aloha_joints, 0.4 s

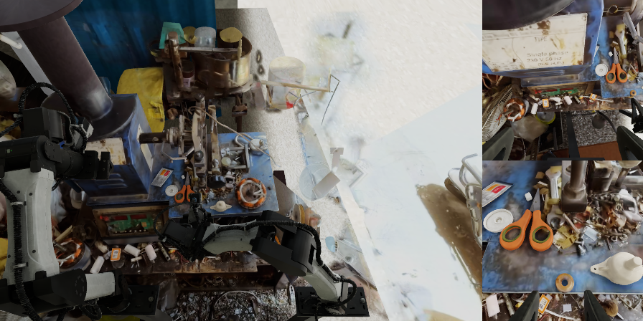R joints 73 124 79 -19 48 57, 256 100 40, 80 7 -59, 8 -100 -1, 40. L joints 13 76 98 -85 6 11, 268 353 303, 47 -1 -88, 0 -100 1, 94. Camera -142 -29 933, 57 -1 -82, 0 -100 2
[0.220, 1.326, 1.708, -1.478, 0.105, 0.192, 1.00, 1.278, 2.157, 1.386, -0.331, 0.846, 0.988, 0.43]

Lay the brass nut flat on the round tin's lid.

[0.220, 1.326, 1.708, -1.478, 0.105, 0.192, 1.00, 1.238, 2.215, 1.395, -0.266, 0.836, 0.943, 0.42]
